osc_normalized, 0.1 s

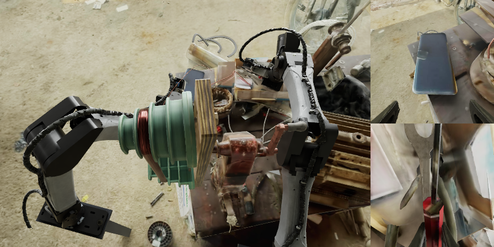R 612 -217 69, 48 4 -88, 86 -21 46, 21. L 436 80 60, 83 -6 -55, -9 -100 -1, 93. Camera -10 -48 790, 45 11 -89, 24 -97 0

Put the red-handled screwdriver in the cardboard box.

[0.000, 0.000, 0.000, 0.007, -0.001, 0.000, 0.26, 0.000, 0.000, 0.000, 0.000, 0.000, 0.000, -1.00]
